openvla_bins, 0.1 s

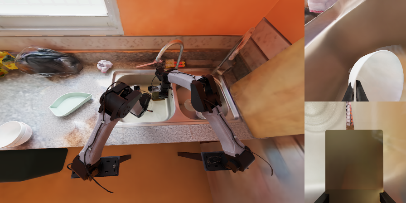R 77 -48 791, -8 44 90, 8 -89 44, 57. L -180 -51 749, -66 -55 51, 70 -20 69, 5. Camera 741, 2 -44 -90

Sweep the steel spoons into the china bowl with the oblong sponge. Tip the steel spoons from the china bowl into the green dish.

128 128 128 128 128 128 45 128 128 129 128 128 129 0
